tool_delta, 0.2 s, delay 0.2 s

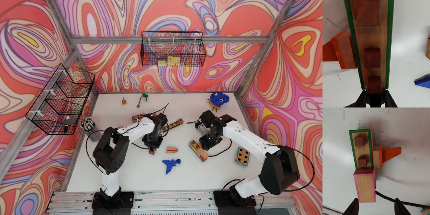R 252 781 360, -3 100 4, 86 1 51, 46. L -48 833 374, -3 100 -7, 91 0 -42, 24. Camera 891, 0 78 63, 100 0 0

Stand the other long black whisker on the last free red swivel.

R500500500500500500501 L499500506500504500476
